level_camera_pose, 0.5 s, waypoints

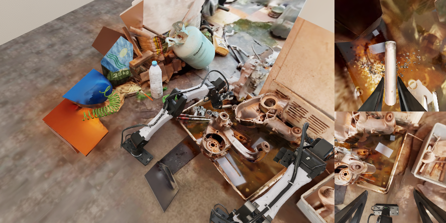R 502 831 348, 27 88 38, 78 3 -62, 92. L 345 1115 872, 50 87 5, 12 -1 -99, 24. Camera 1150, 0 80 60, 100 0 0
R626708337527588538578503438092 L586779468550587505512499401024

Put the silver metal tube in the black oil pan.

L591778466553585504509500400014
